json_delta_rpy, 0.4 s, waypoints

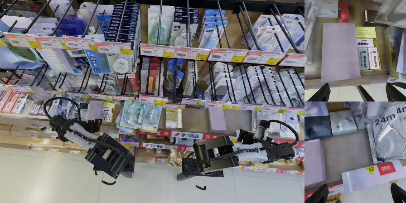R 155 -455 120, 74 -23 -63, -27 -96 4, 93. L 191 356 96, 65 -15 -74, -6 -99 15, 83. Camera -126 40 924, 48 1 -88, 5 -100 1

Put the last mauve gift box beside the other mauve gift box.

{"right": {"position": {"x": 0.4, "y": 6.6, "z": -2.2}, "rotation": {"roll": 3.2, "pitch": 0.3, "yaw": 0.0}, "grip": 1.00}, "left": {"position": {"x": 31.2, "y": 28.3, "z": 1.4}, "rotation": {"roll": 7.8, "pitch": -6.0, "yaw": 4.3}, "grip": 0.98}}
